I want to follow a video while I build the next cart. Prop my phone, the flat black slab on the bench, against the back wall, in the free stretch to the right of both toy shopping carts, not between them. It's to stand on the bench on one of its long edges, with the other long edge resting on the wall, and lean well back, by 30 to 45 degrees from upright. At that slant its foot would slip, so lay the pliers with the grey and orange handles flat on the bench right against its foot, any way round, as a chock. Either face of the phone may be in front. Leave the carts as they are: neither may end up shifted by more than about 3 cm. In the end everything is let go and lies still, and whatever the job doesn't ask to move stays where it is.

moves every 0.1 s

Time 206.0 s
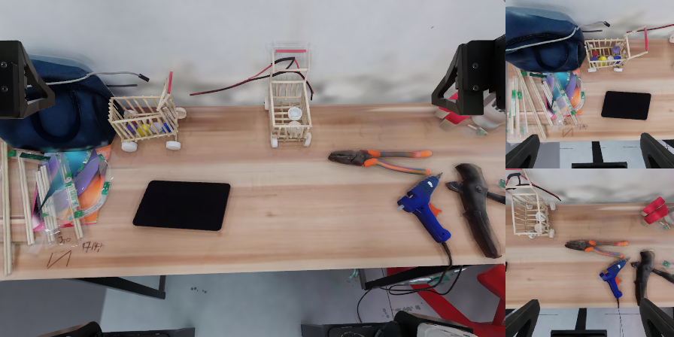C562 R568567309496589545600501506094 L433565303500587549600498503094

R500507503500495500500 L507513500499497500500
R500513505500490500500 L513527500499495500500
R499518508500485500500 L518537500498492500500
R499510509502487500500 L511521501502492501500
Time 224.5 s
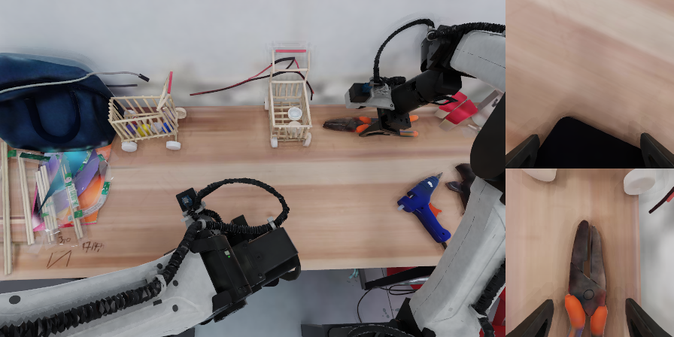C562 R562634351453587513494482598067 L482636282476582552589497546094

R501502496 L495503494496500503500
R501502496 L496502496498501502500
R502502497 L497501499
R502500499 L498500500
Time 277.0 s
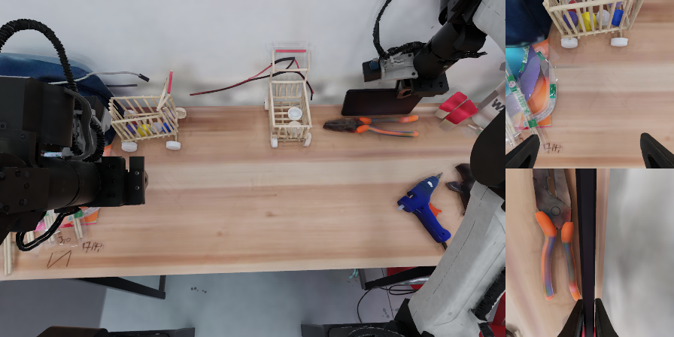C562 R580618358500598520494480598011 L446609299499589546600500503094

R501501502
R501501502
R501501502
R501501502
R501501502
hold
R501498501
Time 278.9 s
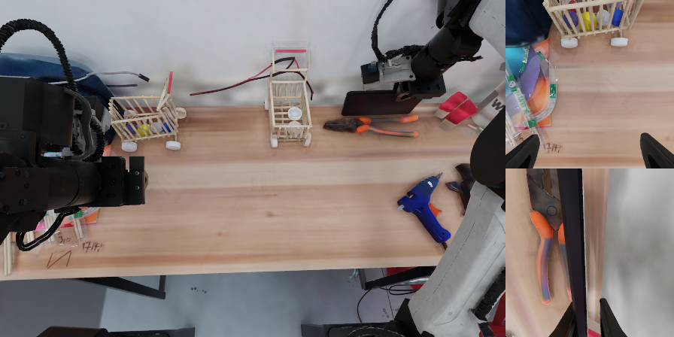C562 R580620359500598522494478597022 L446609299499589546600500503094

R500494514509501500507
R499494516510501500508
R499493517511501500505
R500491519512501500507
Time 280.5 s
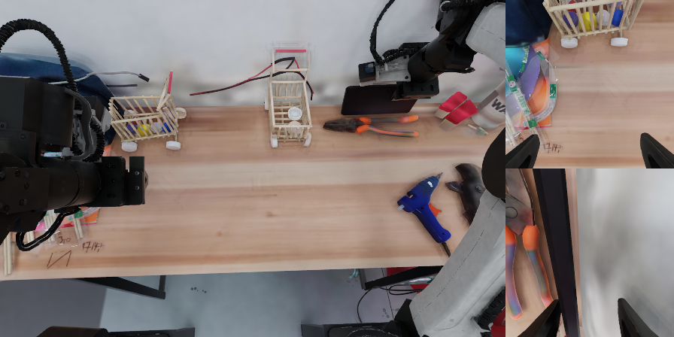C562 R580619365499592539493461592053 L446609299499589546600500503094

R501482492
R501487492
R500491492
R501493492
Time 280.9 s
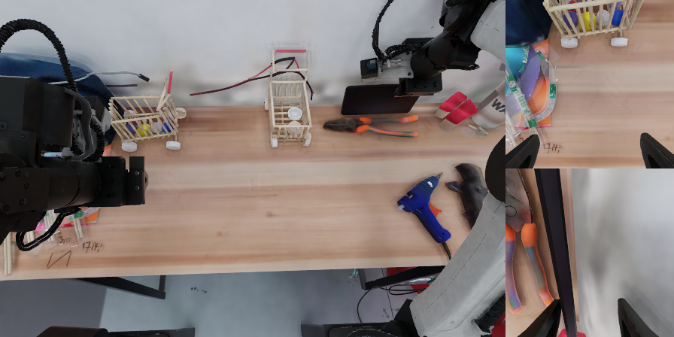C562 R580617365499591541493459591053 L446609299499589546600500503094

R501493492
R501493492
R501492493
R501492493
R501492493
R501492493
R501492493
R501492493
R501492493
R501492493
R501497495499501501495
R501500497499501501495
R500503498
R500505499
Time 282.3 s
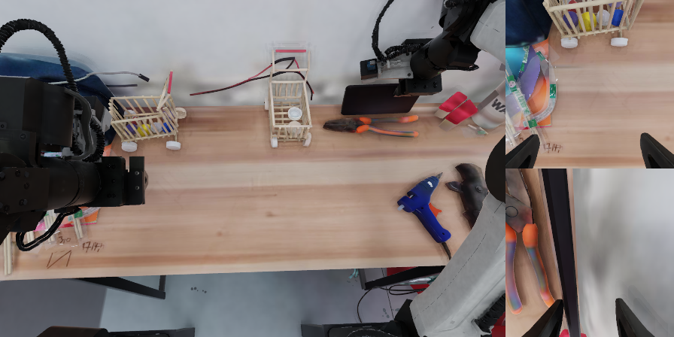C562 R580617365499591541493460591049 L446609299499589546600500503094

R501506500500501501495
R501506501500502501495
R501505503500502501492
R501502506501502501494
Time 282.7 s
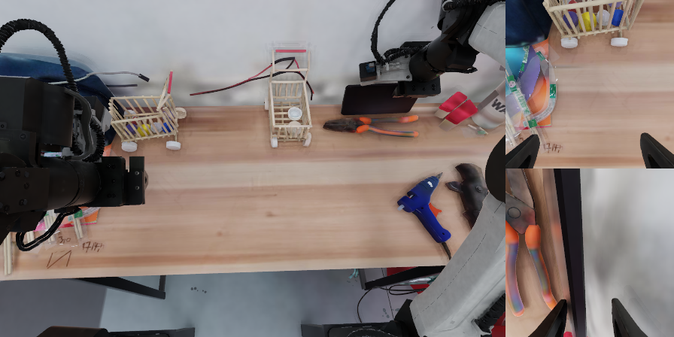C562 R580618364499592540493460591041 L446609299499589546600500503094

R501502507501502501493
R501502508502502501495
R501503510502502501494
R501503510
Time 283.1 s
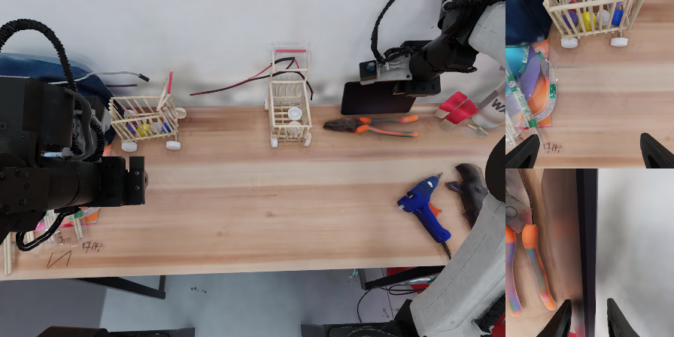C562 R580618365499591541493459591032 L446609299499589546600500503094

R501504509
R501504508
R501504508
R501505507
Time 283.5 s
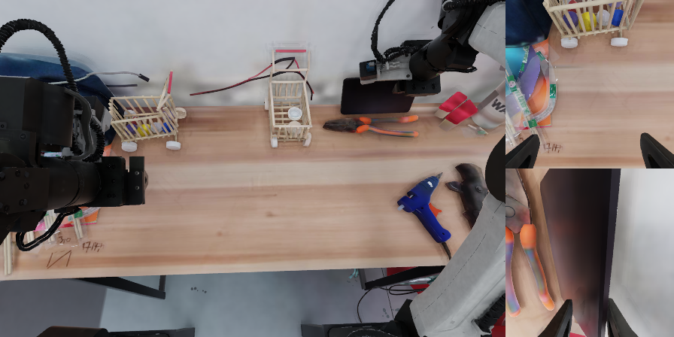C562 R580618365499591541493459591032 L446609299499589546600500503094

R501504507
R501504507
R501505507
R501504507
R501504507
R501504507
R501504507
R501504507
R501504506
R500502504
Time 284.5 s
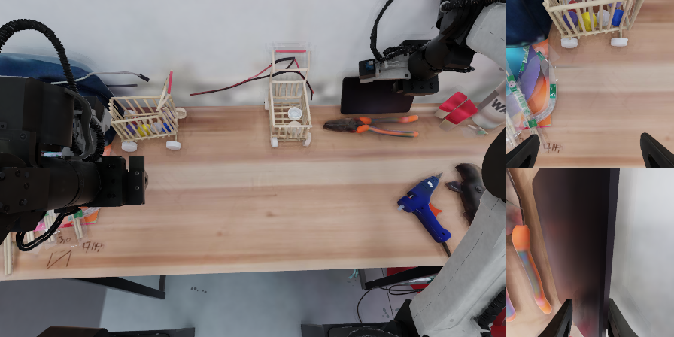C562 R580619367499591542494458591032 L446609299499589546600500503094

hold
hold
hold
R501498501
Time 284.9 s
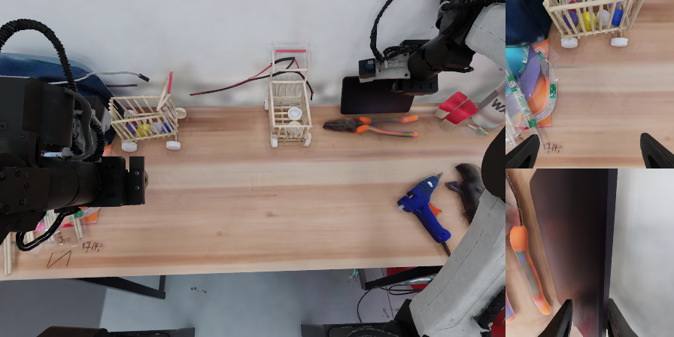C562 R580619367499591542495458591032 L446609299499589546600500503094

R501495501
R500493501
R499492499
R499493496
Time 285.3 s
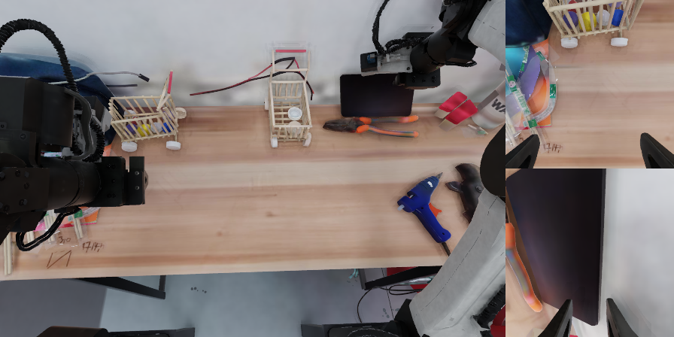C562 R580616370500589545495455589032 L446609299499589546600500503094

R499494493496500501500
R499495493496500501500
R499494492496500500500
R498497493497499500500
